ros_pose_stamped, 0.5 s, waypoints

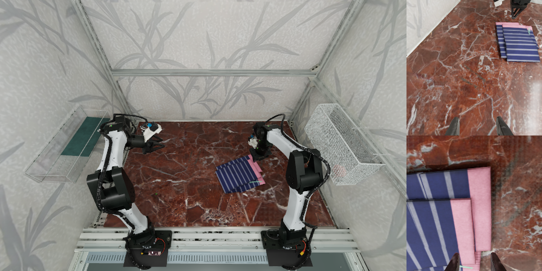R 377 -240 69, -1 0 -100, 29 -96 0, 28. L 370 263 240, 32 -77 -55, -92 -40 2, 35. Camera -114 49 887, 63 1 -77, 1 -100 -1
right_pose: {position: {x: 0.3767, y: -0.2402, z: 0.0692}, orientation: {x: -0.989, y: -0.146, z: 0.007, w: 0.001}}
right_gripper: {position: 0.0285}
left_pose: {position: {x: 0.3701, y: 0.2628, z: 0.2399}, orientation: {x: 0.740, y: -0.478, z: 0.391, w: 0.267}}
left_gripper: {position: 0.0354}

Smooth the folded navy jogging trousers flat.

right_pose: {position: {x: 0.3480, y: -0.2323, z: 0.1621}, orientation: {x: -0.985, y: -0.164, z: -0.043, w: 0.000}}
right_gripper: {position: 0.0298}
left_pose: {position: {x: 0.3701, y: 0.2627, z: 0.2400}, orientation: {x: 0.739, y: -0.479, z: 0.392, w: 0.267}}
left_gripper: {position: 0.0362}
